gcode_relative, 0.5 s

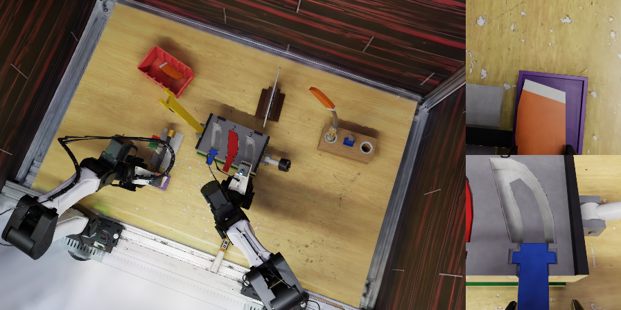R 294 -102 73, 77 -7 -64, -6 -100 4, 36. L 208 185 32, 20 -49 -85, -98 -8 -18, 31. Camera 69 -144 1469, 20 7 -98, 33 -94 0

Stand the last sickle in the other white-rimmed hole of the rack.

T1 G91 G1 X-6.7 Y0.5 Z10.3 A0.2 B-0.2 C-0.1 S37.6
T2 G91 G1 X0.4 Y-0.2 Z6.8 A0.0 B0.0 C0.0 S0.0
